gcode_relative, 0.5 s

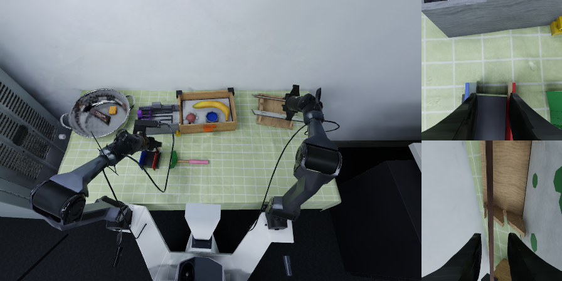R 445 -372 168, 64 5 -77, -76 14 -63, 21. L 273 214 111, 44 -3 -90, -6 -100 0, 26. Camera -142 -29 938, 46 -2 -89, 0 -100 2

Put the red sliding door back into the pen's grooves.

T1 G91 G1 X0.0 Y0.0 Z0.0 A0.0 B0.0 C0.0 S20.4
T2 G91 G1 X-19.2 Y-6.8 Z-9.3 A-0.2 B-0.1 C-0.8 S26.1
